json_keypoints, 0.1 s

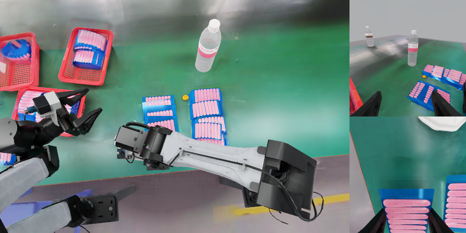R 154 62 34, -1 8 -100, 100 -5 -1, 57. L 303 224 181, 52 -85 0, -85 -52 2, 71. Camera 101 12 700, 25 -2 -97, -10 -100 0
{"right": {"points": [154.6, 52.8, 153.7, 115.3, 64.3, 34.5, 192.3, 60.6, 33.7]}, "left": {"points": [239.8, 326.4, 182.0, 263.7, 200.2, 182.6, 341.6, 248.1, 180.3]}}

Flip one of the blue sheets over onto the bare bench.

{"right": {"points": [148.5, 66.0, 136.3, 111.7, 77.4, 17.1, 184.0, 74.1, 16.4]}, "left": {"points": [239.8, 326.4, 182.0, 263.5, 200.1, 182.6, 341.8, 248.2, 180.3]}}
